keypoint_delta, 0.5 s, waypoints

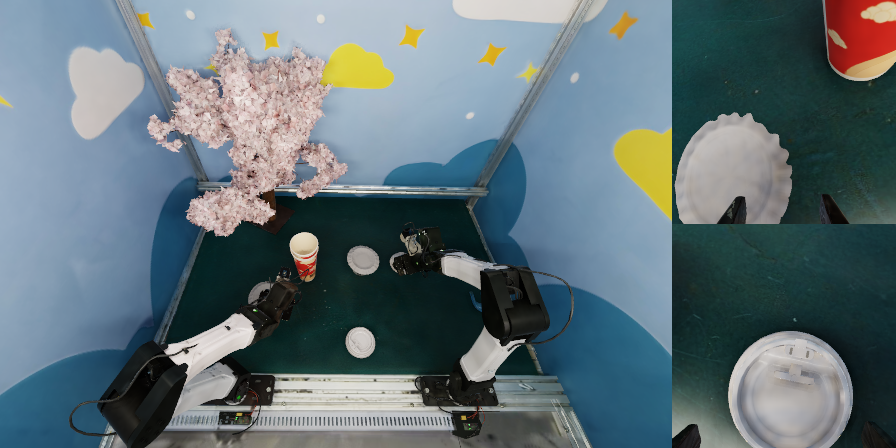R 280 849 520, -21 85 48, 94 3 35, 91. L -159 836 374, -5 74 67, 96 22 -16, 40. Camera 895, 2 78 63, 100 -3 0

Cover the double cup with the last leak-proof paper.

R501488502499498510507491513 L482505505521516470520512497
